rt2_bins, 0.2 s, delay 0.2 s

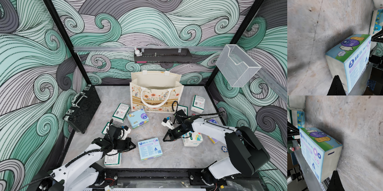R 194 -79 59, -21 69 -69, 33 -61 -72, 0. L 154 116 58, 9 -72 -69, -3 -69 72, 0. Camera -58 59 802, 65 0 -76, 0 -100 0

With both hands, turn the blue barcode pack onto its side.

0 128 130 124 128 128 128 255 128 129 124 128 128 128 255
